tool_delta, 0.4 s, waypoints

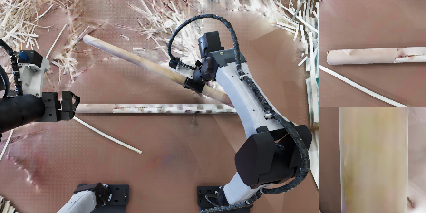R 93 604 285, -32 93 19, 44 -3 90, 37. L -275 401 144, 2 87 49, 100 0 -4, 93. Camera 713, -3 96 29, 100 3 0

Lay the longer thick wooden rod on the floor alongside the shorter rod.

R491477523521497462488 L500500500
